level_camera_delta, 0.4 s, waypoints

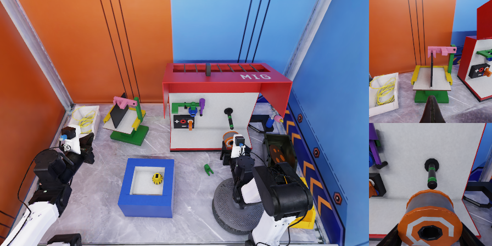R 205 748 526, -2 11 99, 100 -1 2, 71. L -329 616 463, 25 8 96, 97 1 -25, 0. Camera 873, 0 76 65, 100 0 0

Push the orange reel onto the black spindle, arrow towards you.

R501475501512500502459
